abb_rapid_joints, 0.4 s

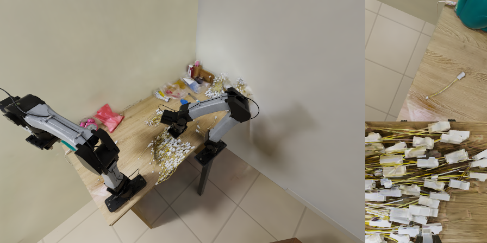R joints 38 68 38 -45 15 29, 172 -102 77, 36 4 -93, 34 -94 10, 9. L joints 24 79 97 -87 -2 -1, 210 425 289, 25 23 -94, 65 -76 -2, 34. Camera -354 126 829, 59 -31 -75, -47 -88 0
T_ROB_R: MoveAbsJ [37.9,67.9,38.4,-45.4,15.3,29.5], vmax, fine, tool0;
T_ROB_R: g_MoveTo 9.2;
T_ROB_L: MoveAbsJ [24.1,79.4,96.8,-87.3,-1.6,-1.4], vmax, fine, tool0;
T_ROB_L: g_MoveTo 33.7;

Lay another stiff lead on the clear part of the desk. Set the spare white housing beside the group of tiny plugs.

T_ROB_R: MoveAbsJ [52.7,87.6,56.9,-35.6,10.8,21.2], vmax, fine, tool0;
T_ROB_R: g_MoveTo 3.0;
T_ROB_L: MoveAbsJ [24.0,80.0,98.8,-87.8,-0.3,-0.3], vmax, fine, tool0;
T_ROB_L: g_MoveTo 33.0;
